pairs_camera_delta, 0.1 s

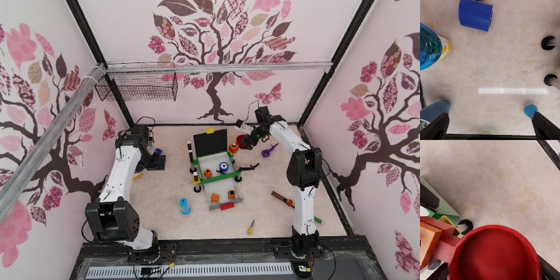R 188 7 974, -46 36 81, 50 -65 57, 86. L -262 125 802, -1 48 88, 100 -2 2, 94. Camera 888, -1 -64 -77

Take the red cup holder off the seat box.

R: position x=-1 y=-18 z=-21 rotation rx=+2.0 ry=-0.2 rz=-1.2 grip=-41 | L: position x=+0 y=+0 z=+0 rotation rx=+0.1 ry=+0.0 rz=+0.0
